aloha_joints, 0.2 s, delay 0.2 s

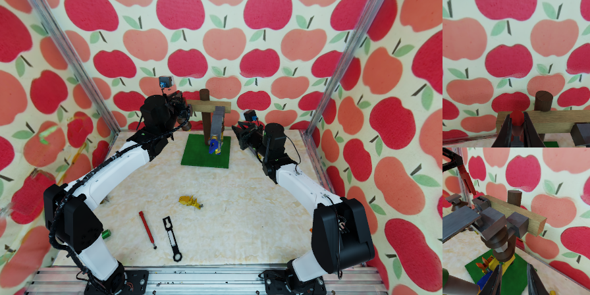R joints 15 92 64 22 -21 -7, 467 -119 303, 81 58 -8, 59 -80 9, 29. L joints -27 104 96 9 -20 1, 526 103 405, 99 -11 2, -11 -99 -1, 14. Camera -59 -56 798, 65 0 -76, 0 -100 0
[-0.471, 1.819, 1.669, 0.157, -0.357, 0.010, 0.15, 0.263, 1.601, 1.117, 0.392, -0.372, -0.119, 0.30]

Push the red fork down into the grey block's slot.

[-0.462, 1.838, 1.646, 0.258, -0.346, 0.030, 0.00, 0.262, 1.606, 1.118, 0.392, -0.373, -0.119, 0.30]
